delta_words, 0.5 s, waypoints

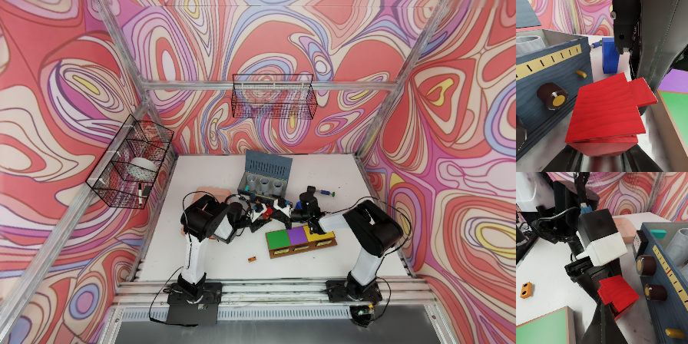R 59 807 407, -93 33 15, 17 4 98, 0. L 39 861 429, 89 31 34, 36 1 -93, 36. Camera 886, 0 77 64, 100 0 0

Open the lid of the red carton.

R left 16 up 28 away 38 tipaway 2 tipleft 1 open 1 L right 1 near 2 tipaway 0 close 15
